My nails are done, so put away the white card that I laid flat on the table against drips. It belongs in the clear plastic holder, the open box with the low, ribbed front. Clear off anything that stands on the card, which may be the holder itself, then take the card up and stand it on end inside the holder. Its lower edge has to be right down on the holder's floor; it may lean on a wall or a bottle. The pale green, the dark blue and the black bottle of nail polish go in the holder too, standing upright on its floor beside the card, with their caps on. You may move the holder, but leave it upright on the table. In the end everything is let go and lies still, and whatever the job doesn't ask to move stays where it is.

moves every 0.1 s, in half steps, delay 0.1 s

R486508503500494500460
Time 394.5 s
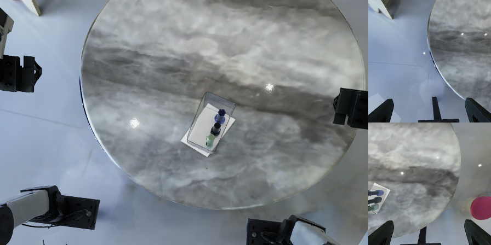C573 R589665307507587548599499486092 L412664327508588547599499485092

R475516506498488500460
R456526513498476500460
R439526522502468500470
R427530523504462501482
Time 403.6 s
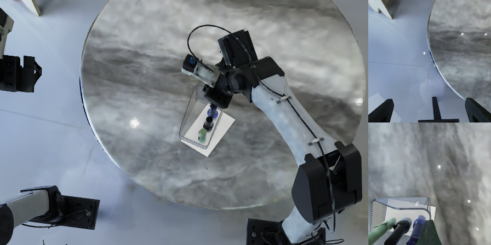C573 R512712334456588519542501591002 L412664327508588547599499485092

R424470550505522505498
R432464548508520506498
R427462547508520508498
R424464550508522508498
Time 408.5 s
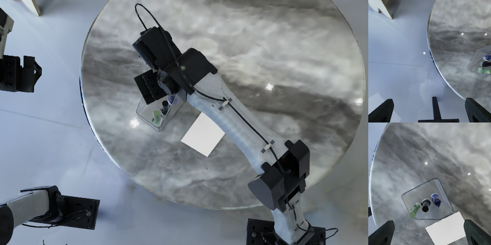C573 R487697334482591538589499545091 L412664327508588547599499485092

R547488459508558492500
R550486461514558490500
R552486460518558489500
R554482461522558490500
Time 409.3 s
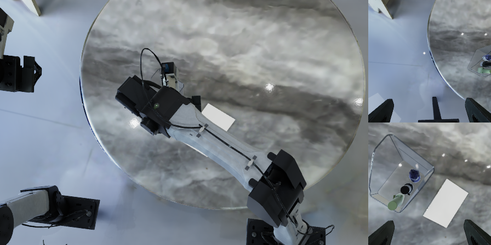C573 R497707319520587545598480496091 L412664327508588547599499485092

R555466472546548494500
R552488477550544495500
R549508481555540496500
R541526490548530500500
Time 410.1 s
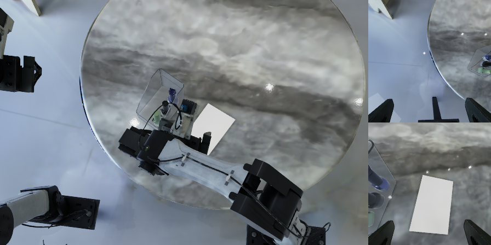C573 R507721310542567561589482459091 L412664327508588547599499485092

R517544502521506501500
R518546499518506498500
R516538500516504496500
R513520501512504497500
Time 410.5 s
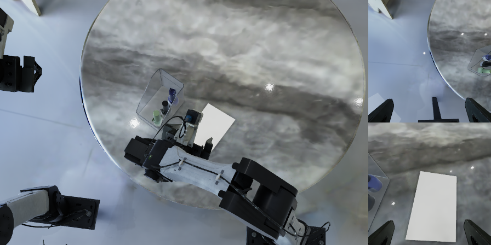C573 R509730309543564564588487454091 L412664327508588547599499485092

R509512504512502497500
R506512507510502499500
R507514504510500498500
R509512502507500496500
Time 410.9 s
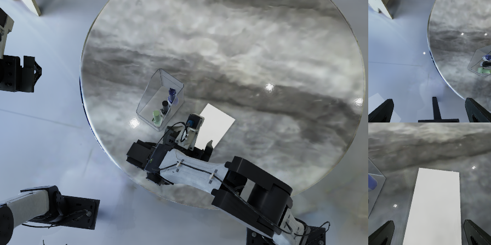C573 R509735309543562566588490453091 L412664327508588547599499485092

R507508502507500496500
R505508505508500498500
R505508505508500498500
R507506504507500496500
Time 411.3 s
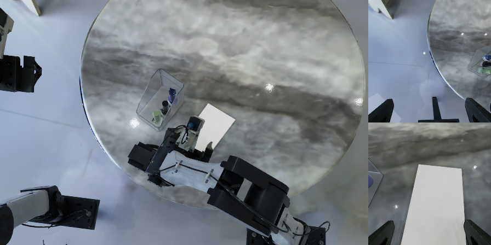C573 R509738309542562567588492452091 L412664327508588547599499485092

R507500504507500496500
R507494504507500496500
R505492505505500497500
R505492505505500497500
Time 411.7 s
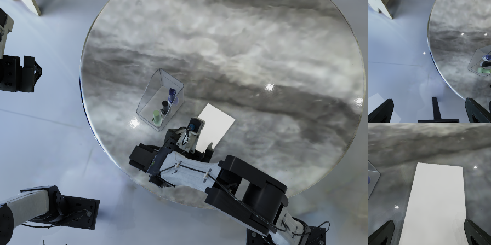C573 R510739309542561567587492452091 L412664327508588547599499485092

R505492505505500497500
R505492503
R505494503
R502496501
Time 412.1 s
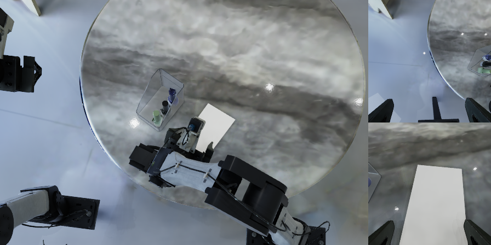C573 R510739310543560568587492452091 L412664327508588547599499485092

hold
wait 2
R496512491490500502500
R493522481481500507500
R493522481481500507500
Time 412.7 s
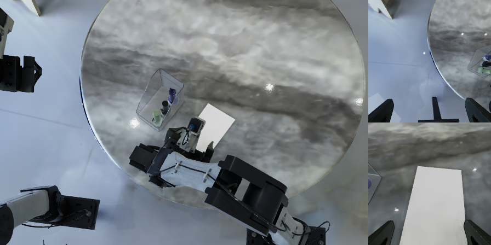C573 R510739309543559568587492452091 L412664327508588547599499485092

R491524480479500507500
R489522482481498507500
R492518484483500506500
R497514486486500503500
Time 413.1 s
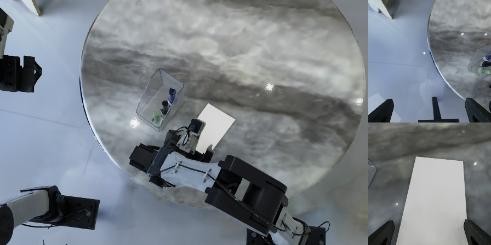C573 R509741308541565564587492452091 L412664327508588547599499485092

R499510488490502502500
R503506489492504502500
R507504488494506501500
R507504488494506501500
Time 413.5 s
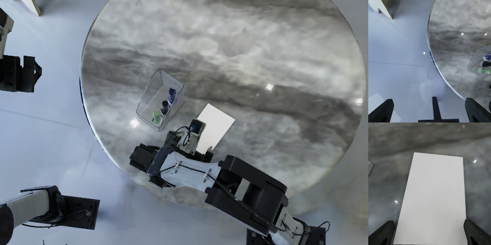C573 R510742307542567562587491451091 L412664327508588547599499485092

R505506486495510505500
R504508484496514509500
R500510485498516515500
R498512486498518517500
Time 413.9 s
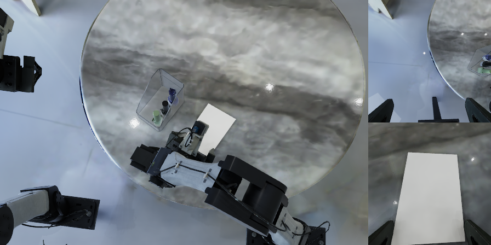C573 R511742305543567560584493447091 L412664327508588547599499485092

R498512484496516516500
R498512484495516514500
R498512486495510512500
R495512487492508510500
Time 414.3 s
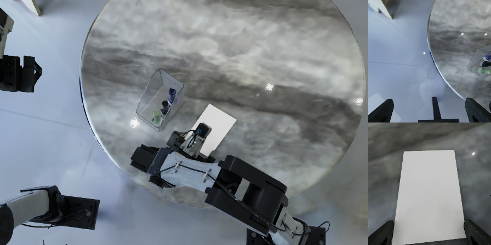C573 R511742305544568559581498442091 L412664327508588547599499485092

R495512487492506508500
R495512487492506508500
R495512487492506508500
R495512487492504508500
